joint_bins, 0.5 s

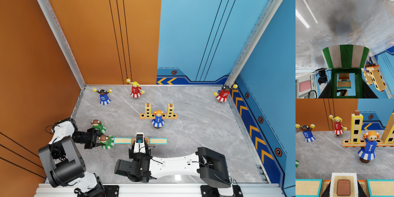R joints 83 116 84 -33 73 66, 214 99 154, 96 0 -27, -1 -100 -2, 31. L joints 30 89 54 -70 45 -49, 235 301 102, 20 -70 -68, 96 1 27, 40. Camera -122 63 883, 64 0 -77, 0 -100 0

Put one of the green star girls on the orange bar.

128 128 128 127 128 129 0 124 125 125 129 128 126 0
